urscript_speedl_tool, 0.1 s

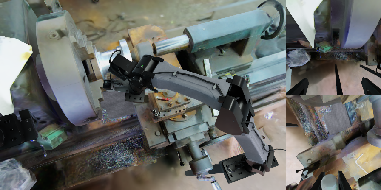R -39 680 317, -17 96 20, 8 -19 98, 22. L -316 456 120, -14 88 45, 95 -2 32, 92. Camera 893, 0 91 41, 100 0 0

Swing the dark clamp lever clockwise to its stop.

speedl(in_tool([-0.018, 0.130, 0.038, 0.02, 0.00, 0.95]), a=5) # right
rq_move(211) # right
speedl(in_tool([0.000, 0.000, 0.000, 0.00, 0.00, 0.00]), a=5) # left
rq_move(0) # left
